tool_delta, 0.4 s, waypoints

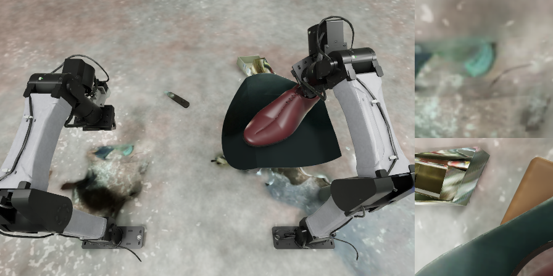R 296 509 443, 18 80 57, 50 42 -76, 38. L -319 593 326, 0 99 16, 100 0 1, 36. Camera 815, 0 90 43, 100 0 0

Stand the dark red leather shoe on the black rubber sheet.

R496505496497498498501 L500500500500500500500
